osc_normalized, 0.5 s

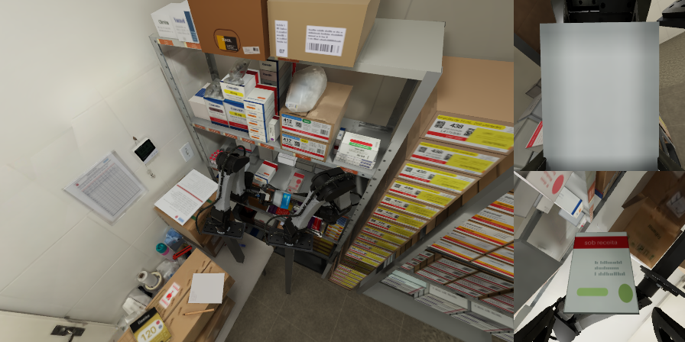R 160 -161 104, 31 92 -23, -80 13 -58, 89. L 207 -70 60, 0 -98 -17, -79 10 -60, 73. Camera -394 -204 1078, 58 21 -78, 21 -97 -11

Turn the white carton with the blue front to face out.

[0.060, 0.155, -0.045, -0.004, 0.005, -0.011, -0.92, 0.003, 0.000, -0.001, 0.005, 0.000, 0.008, -0.50]
